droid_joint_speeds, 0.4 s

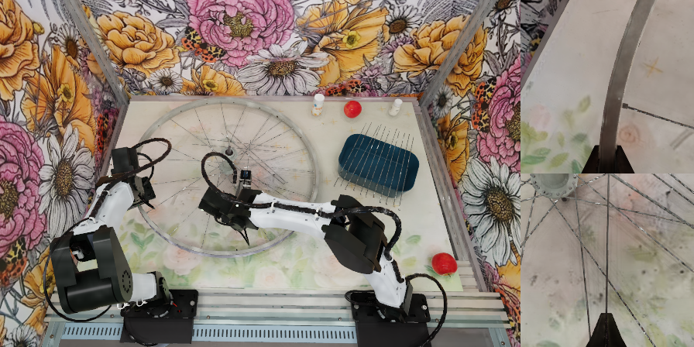R joints 66 123 95 -46 27 67, 257 93 71, 51 3 -86, -6 -100 -7, 1. L joints 13 80 46 -34 -13 -12, 284 410 85, 31 30 -90, 48 -87 -12, 12. Camera -124 29 928, 51 1 -86, 2 -100 -1

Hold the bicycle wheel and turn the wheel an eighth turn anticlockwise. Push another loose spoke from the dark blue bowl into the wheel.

[0.00, 0.00, -0.01, 0.01, 0.00, 0.00, 1.00, 0.00, 0.00, 0.00, 0.00, 0.00, 0.00, 0.92]
